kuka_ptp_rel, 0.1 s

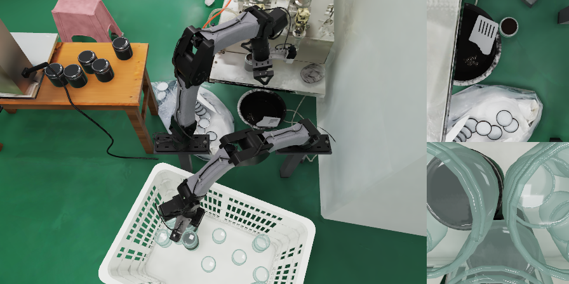R joints 118 154 109 -37 -5 -37, -255 204 180, -14 6 -99, 42 91 0, 60. L joints -51 102 93 -69 10 39, 217 -76 481, -1 -26 -97, -100 0 1, 91. Camera -492 109 1302, 46 0 -89, 0 -100 0

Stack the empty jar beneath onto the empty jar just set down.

R: PTP_REL {A1 -0.10, A2 -1.51, A3 -1.90, A4 0.64, A5 0.07, A6 -0.10}
R: GRIP(54.4)
L: GRIP(91.9)
